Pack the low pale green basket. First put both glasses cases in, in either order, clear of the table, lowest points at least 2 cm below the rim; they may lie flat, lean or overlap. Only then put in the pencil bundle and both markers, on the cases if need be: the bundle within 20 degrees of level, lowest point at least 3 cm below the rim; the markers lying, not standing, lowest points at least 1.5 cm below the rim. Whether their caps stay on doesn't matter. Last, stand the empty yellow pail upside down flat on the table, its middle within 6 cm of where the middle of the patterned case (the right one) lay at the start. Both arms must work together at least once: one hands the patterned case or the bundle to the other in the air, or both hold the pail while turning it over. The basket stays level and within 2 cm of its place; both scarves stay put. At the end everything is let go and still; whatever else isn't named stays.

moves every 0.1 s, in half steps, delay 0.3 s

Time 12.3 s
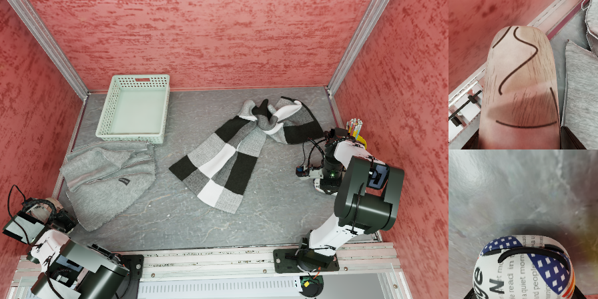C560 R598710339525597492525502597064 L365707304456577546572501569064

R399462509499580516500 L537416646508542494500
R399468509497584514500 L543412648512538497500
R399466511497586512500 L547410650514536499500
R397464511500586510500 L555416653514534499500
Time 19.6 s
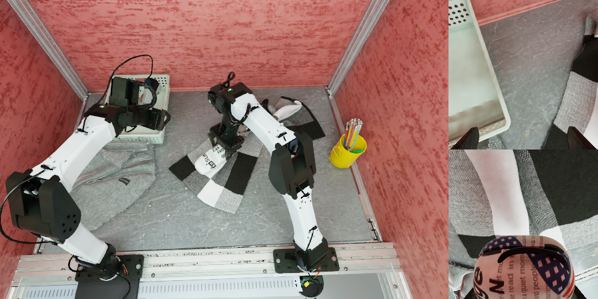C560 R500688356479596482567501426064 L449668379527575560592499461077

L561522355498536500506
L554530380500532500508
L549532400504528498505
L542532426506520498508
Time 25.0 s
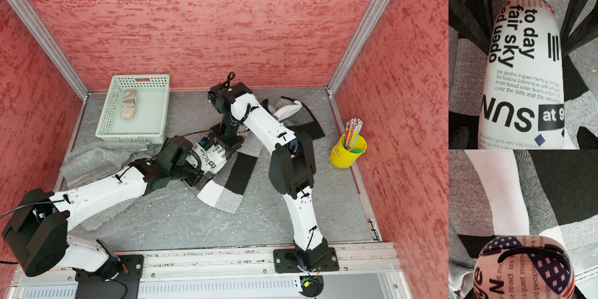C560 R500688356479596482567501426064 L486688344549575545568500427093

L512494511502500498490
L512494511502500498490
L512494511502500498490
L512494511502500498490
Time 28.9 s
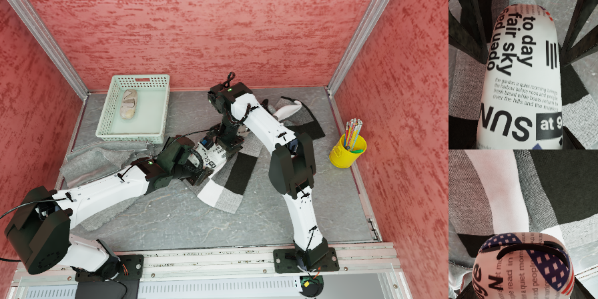C560 R500688356479596481567501426082 L487688345549574546568500427063

R504502506 L504490504
R517482521510502500500 L504490504
R532464538514504503500 L504490506
R565440555524500507500 L480482503502496498500
R595420571534496510500 L458474502502492496500
R633418572544486506500 L440464547502480496500
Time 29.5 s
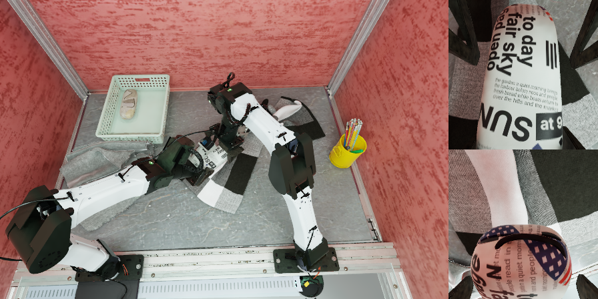C560 R499687356478596481567501426090 L487688345549575545568500427063

R649422565550476500500 L424456592502468494500
R660436552552468492500 L414456628502460492500
R664450548555464485500 L415458642502460492500
R668460544555460479500 L407470636500460492500
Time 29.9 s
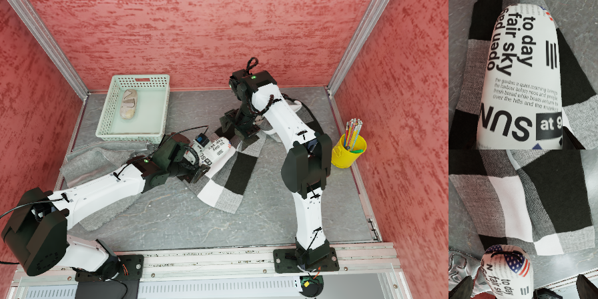C560 R513677364472596493566514427090 L482686349546574549573500432063

R672464542557460475500 L402476627498462494500
R674468542557460471500 L392480617498464494500
R676472540558460467500 L389482611500464494500
R676476538558460463500 L383488603500464494500
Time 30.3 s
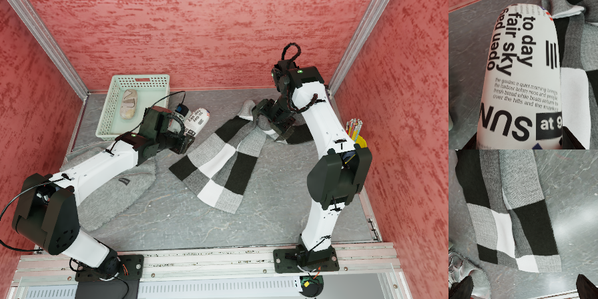C560 R539668368474596509575526439090 L466681373535572560587499451063

R678480537558460459500 L381496598500466494500
R675482532554462457495 L379506592498466496500
R671480530554464453495 L378516588498466496500
R659480526550466452495 L392538581496468500500
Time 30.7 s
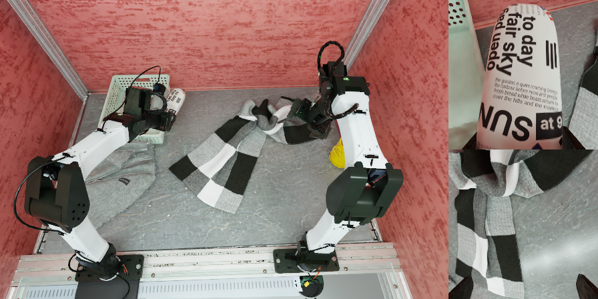C560 R570665370482594530586529459090 L445680394521571568596497473063

R645480521546468452500 L406558578496468502500
R627476518542472454500 L437584569494474506500
R615476516538474456500 L457596564494478508500
R598474513532478459500 L471590555498482506500
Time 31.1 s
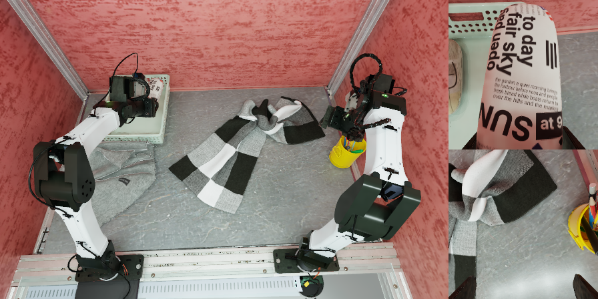C560 R592665369492590543594521472084 L429684407511571569599496489063

R588474510530482461500 L478576551504486506500
R570474509526486465500 L482554545508490504500
R558476507521488471500 L486538545512494503500
R539474512519492477500 L490520542512496501500
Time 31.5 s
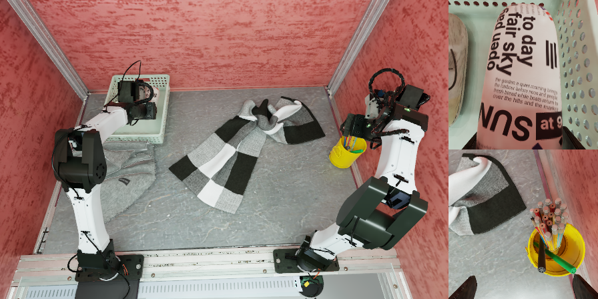C560 R609665367501585553598510483084 L423704415501577564600499499063

R529476513517496483500 L490512536512496501500
R521480513513498485500 L491502526510496500500
R519482513513500487500 L491498516508496500500
R520482511513500489500 L490496510
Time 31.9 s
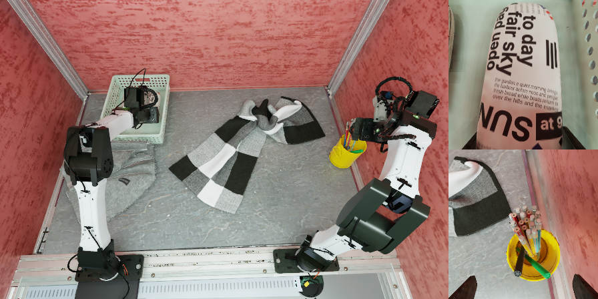C560 R615664367505581558599502488084 L422713419499577564600500501063

R520482511513500489500 L492496510
R520482511511502488500 L490496508
R520482509511502488500 L492496508
R520482509511502488500 L492498506
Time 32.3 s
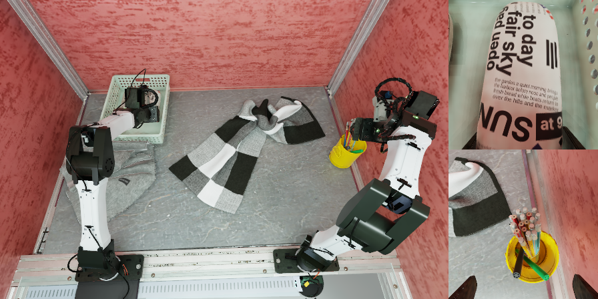C560 R615664367505581559599501490084 L422714421499575566600500502063

R520482509511502488500 L490498506
R520482509511502488500 L490498506
R520482509511502488500 L490498506
R518484509510502490500 L490498506
R516488507506502492500 L492498506
R512496505504502494500 L492498506
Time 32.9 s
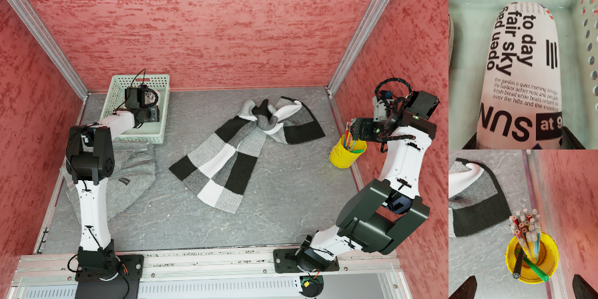C560 R615663367506580560600500490084 L422714421499575566600500502063

R510498504 L490498506
R508500502 L490498506
R508500502 L490498506
R508500500 L492498506
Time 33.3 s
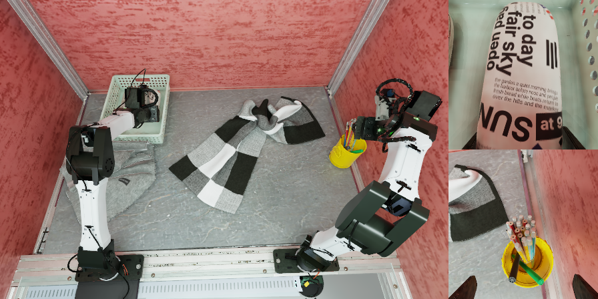C560 R616662368508578562599498490084 L422714421499575566600500502063

R508500500 L492498506
R506500500 L492498506
R508500500 L492500504
R508500500 L492500504
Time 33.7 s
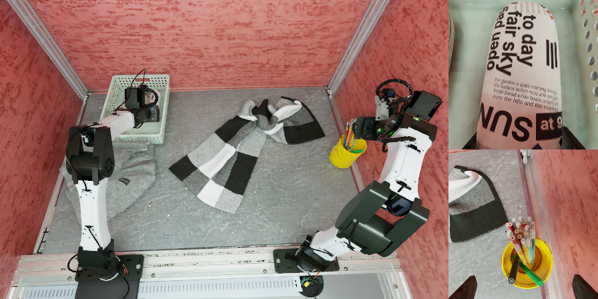C560 R616662368508578562599498490084 L422714421499575566600500502063

R506500500 L492500504
R508500500 L492500504
R508500500 L492500504
R506500500 L492500504
R508516508498494496500 L492500502
R507532518498486494500 L492500502
R506558532496478492500 L492500502
R506578542494474494500 L492500502
R504580540494476496500 L492500502
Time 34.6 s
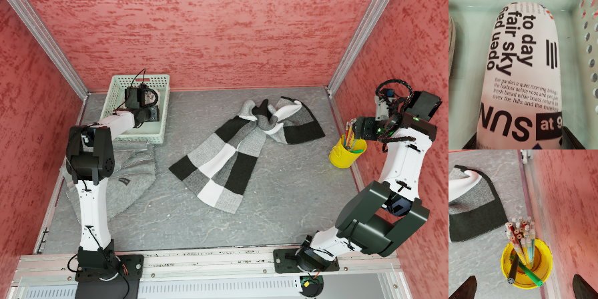C560 R616662368508577563600496492084 L422713422499574567600500502063

R502570540496480498495 L494502502
R500552538500486498495 L496502502
R500542538502488498500
R496542534500490500500
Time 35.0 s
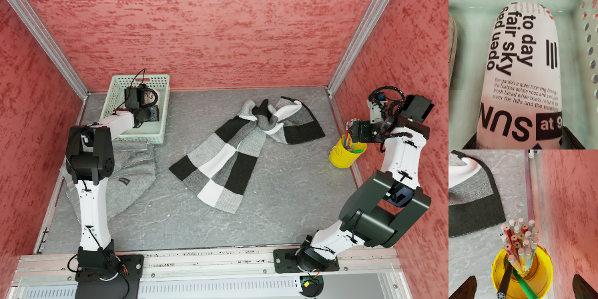C560 R618671372505579561600493501083 L421713422498574567600500502063

R495542530498492502500
R493540526498494502500
R493538524
R493538522
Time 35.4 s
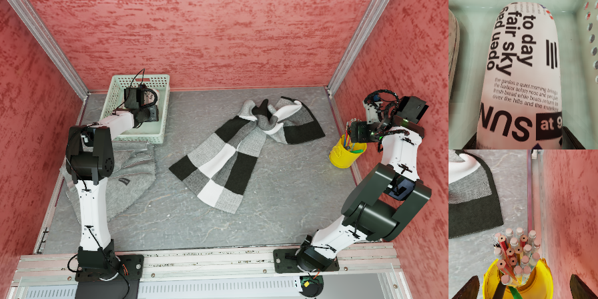C560 R619675375504578562599490506079 L421713422498574567600500503063

R495538522
R493540522
R493536518
R493532512
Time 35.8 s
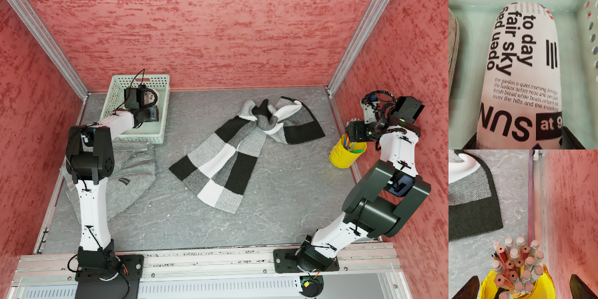C560 R618677378504578563599490507079 L421714422498574567600500503063

R496530510
R496528508
R496528508496500504495
R496528508496500504495
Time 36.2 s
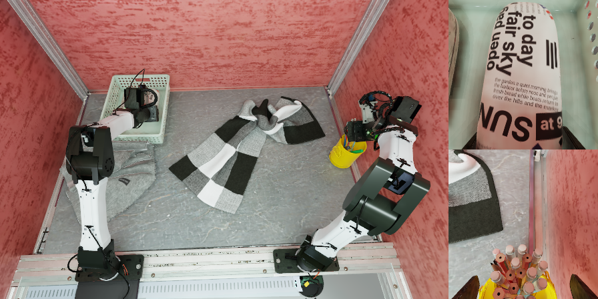C560 R618678379503578563599490508079 L421714422498574567600500503063

R496528506496500504490
R496528506494500504490
R496528506494500504490
R494528506494500504490
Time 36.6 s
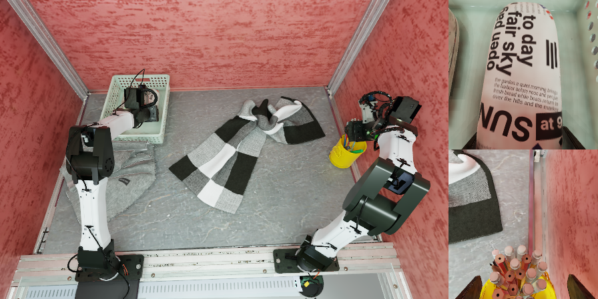C560 R618678379503577563599489508073 L421714422498574567600500503063

R496528506494500504490
R496528506494500504490
R496528506494500504490
R496526506494500504490
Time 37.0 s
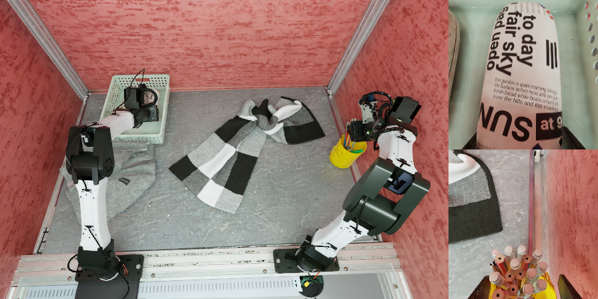C560 R618678379503577563599489508057 L421713422498574567600500503063

R496528506494500504490
R496524506496500504490
R498518504498500504490
R498516504498500504490
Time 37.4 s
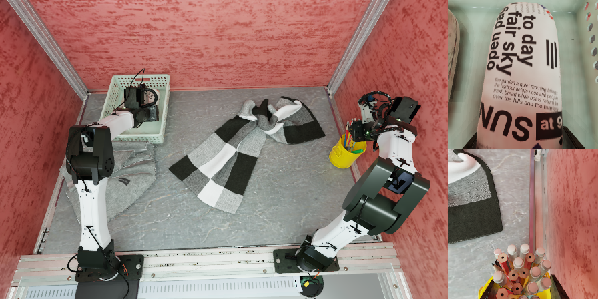C560 R618679379503578563599490508042 L421713422498574567600500503063

R498516504496500504495
R498516504498500504495
R498516504498500504495
R498516504498500504505
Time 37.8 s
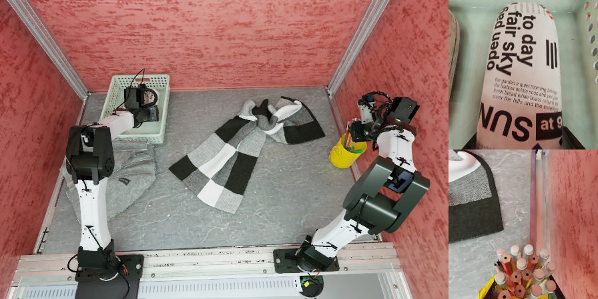C560 R618680380503578562599490508039 L421713422498574567600500503063

R498516504
R498516504
R498516504
R498516504
R496516502
R496516498494502502500
R496514494494502502500
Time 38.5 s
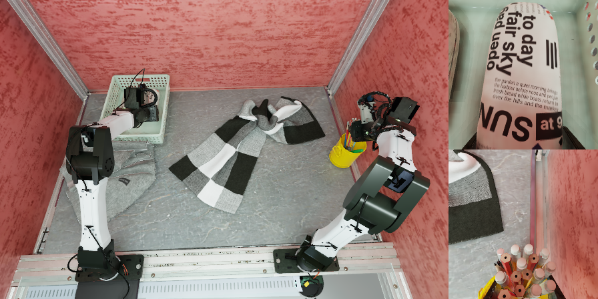C560 R618680380502578563599490508039 L421713422498574567600500503063

R498514492492502502500
R498514490492502502500
R498514490492502502500
R498514490492502502500
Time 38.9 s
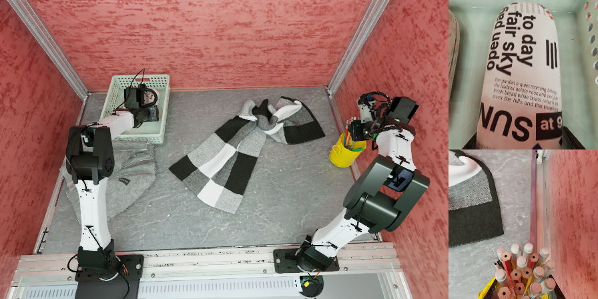C560 R618680381502577564599490509039 L421713422498574567600500503063

R498514490492502502500
R498514490492502502500
R498514490492502502500
R498514492492502502500 L500500498500500500514
R498514492492502502500 L500500498500500500512
R496514490492502502500 L500500498498500500507
R496514490494502502500 L500504494
R496514490494502502500 L498508492
R496512490494502502500 L499514488494500500500
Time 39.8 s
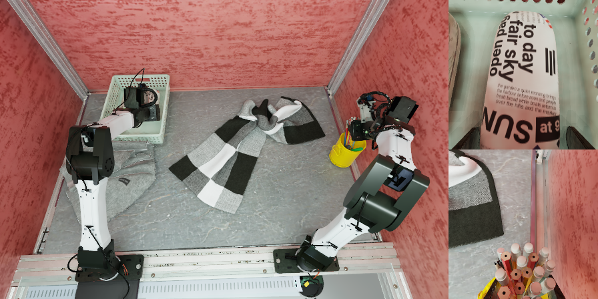C560 R618680382502577564599490509039 L421713423498573568600500503075

R496488496492502502500 L497490478492500500500
R496460502492502502500 L493462470492500500500
R492428508494502502500 L492430458492500500500
R489398514 L488394449
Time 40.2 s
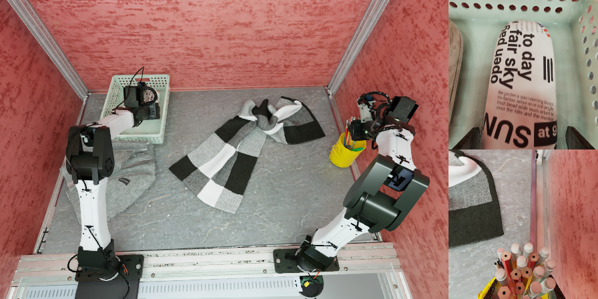C560 R618680382502577564599490509039 L421711424498572569600500503075

R489366518506500498500 L493370442498502500500
R491352522510500496500 L497374432
R489350521508500496500 L524402419496506500500
R487356519 L548430412496508500500
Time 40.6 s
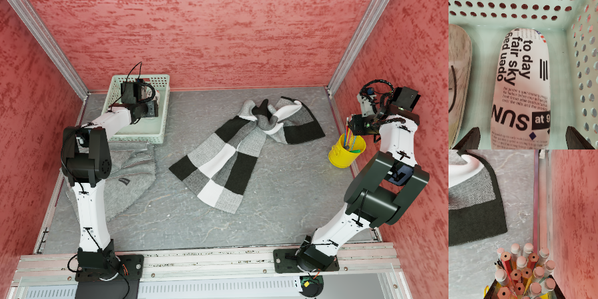C560 R617675383500581558599493509039 L420702422498572569600500503075

R485368513 L576452408498512500500
R484380507 L604456411502514500500
R454406502500500506500 L610452413508516498500
R424426502499498512500 L602442417514514497500
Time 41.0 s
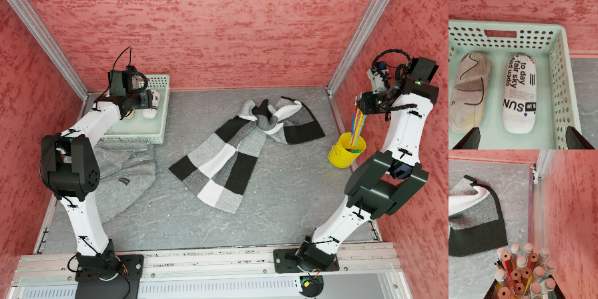C560 R617654389502579561599491509039 L423682415499568574600499502075

R374464506495494524500 L590438416518512493500
R341486514496492532500 L584436414522510491500
R325502512494492536500 L580440408522510491500
R321502509498492538500 L579444402523512489500
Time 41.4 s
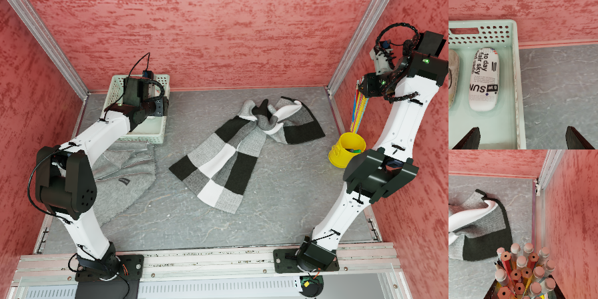C560 R610642393499580560599494510039 L442675402507564576600499491075

R326476500504494534500 L573446397523512487500
R328454494512496535500 L567450393523512485500
R331442484514498535500 L563458389521512485500
R329446476512498535500 L559466387521514483500
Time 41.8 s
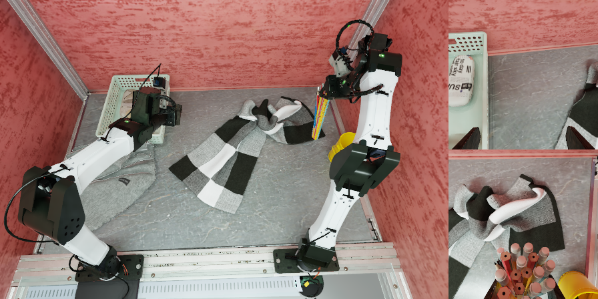C560 R582655395480587545598514515039 L457666389517554582598496483075

R332452464506498534500 L556478383521514483500
R334462456502498536500 L552488380519514481500
R340466444498498536500 L548502380519514481500
R347468435496498536500 L544510382519512481500
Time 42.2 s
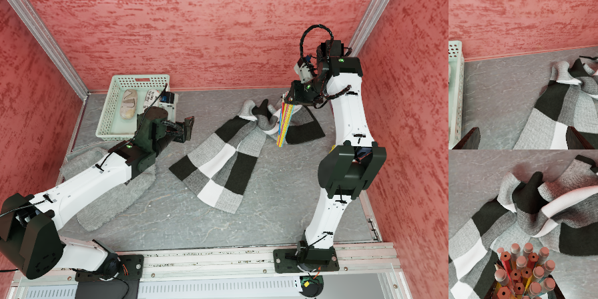C560 R554660391467587536594529517039 L470659371529543586596490473075

R361462429498500532500 L537526386517510483500
R373460428498500532500 L535536392515510483500
R393456433499500530500 L528546409513506489500
R407454437501500528500 L522554425510502492500
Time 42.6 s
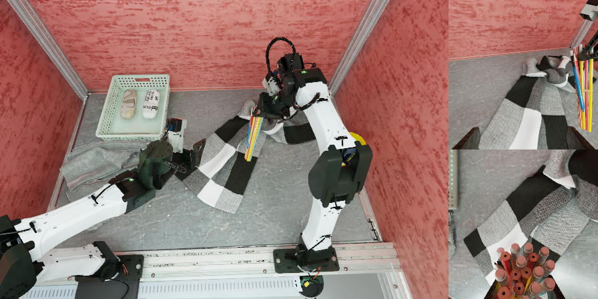C560 R528667381456587522590542515039 L480659351542532585591485461075

R424454446501500526500 L515550445508498496500
R434454451503500524500 L508554456506496500500
R446448461505500522500 L500550468504496502500
R455446468507500520500 L493544472504496502500
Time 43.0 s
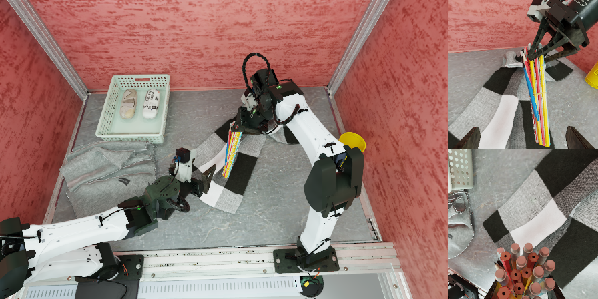C560 R511672368450586512587549511039 L488666336549525583587483453075

R469440482511500521500 L489532481
R480438491515500519500 L486524489
R488436499517500519500 L486522493
R490434502517498517500 L486524493498500506500
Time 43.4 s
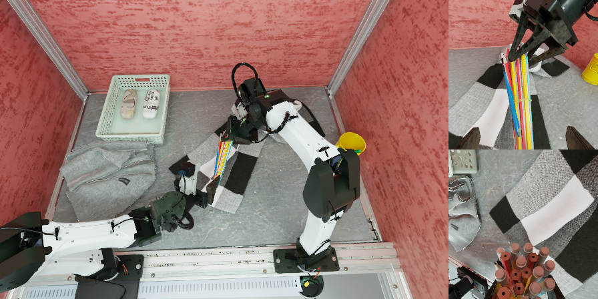C560 R504675361448585506585552507039 L491671331549522584587484453075

R490434502517498517500 L486530491498500508500
R490436502517498517500 L486532491498500510500
R490436502517498517500 L486532491498500510500
R490436502517498517500 L486534491496502510500
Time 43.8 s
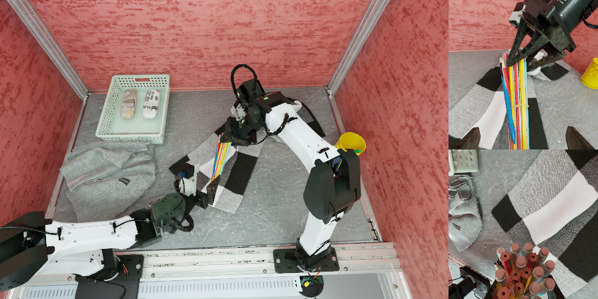C560 R503675360447585506585552506039 L491670331549519585587483454075

R490436502517498517500 L486534491496502510500
R490436502517496517500 L486534489496502510500
R490436500517496517500 L486534489496502510500
R490436500517496517500 L486534489495502512500
R490436500517498517500 L486534489496502510500
R490436502517498517500 L486534489496502510500
R490436502517498515500 L486534489495502512500
R490436500517496515500 L486534489496502510500
R490436500517496515500 L486534489496502510500
R490436500517496515500 L486534489496502510500
R490436500517498515500 L486534489496502510500
R490436500517498515500 L486534489496502510500
R490440502515498515500 L490526492498502510500
R490450502513496513500 L496514494498502506500
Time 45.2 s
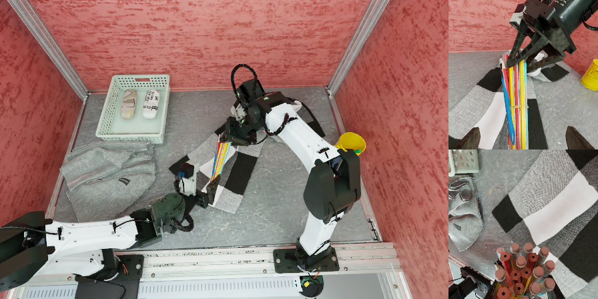C560 R503675360447585506585553506039 L491670331548519585587483454075

R490454502513496513500 L498506496
R492456504511498513500 L498506496
R492456504511498513500 L498504496
R492456504513498513500 L511504515498500500500
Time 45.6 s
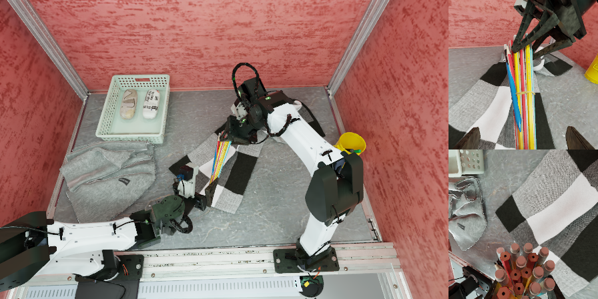C560 R503672360446584508584554507039 L489673330548521585588485455075

R492456504514498511500 L524506533496500496500
R492456504514498511500 L536506550494500492495
R492456502512498511500 L539494556495500486495
R492456502512498511500 L538480550497500482500
R494456502512498511500 L531476531501502484500
